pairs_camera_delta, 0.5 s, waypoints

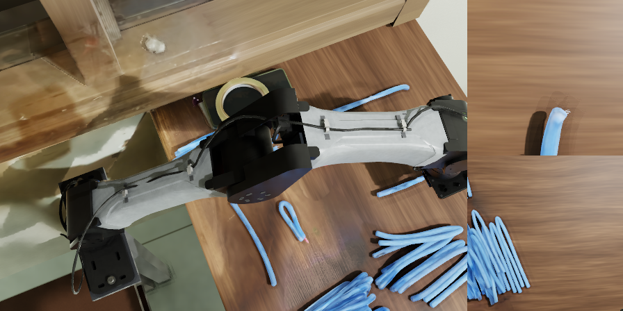R 221 347 348, 45 15 88, 35 88 -33, 92. L 354 24 775, 36 18 92, 37 87 -31, 4. Camera 758, 0 -34 -94

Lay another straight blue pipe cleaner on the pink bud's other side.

R: position x=+0 y=+0 z=+0 rotation rx=+0.0 ry=+0.1 rz=+0.0 | L: position x=+4 y=+0 z=+9 rotation rx=+0.5 ry=-0.5 rz=-0.4 grip=-4
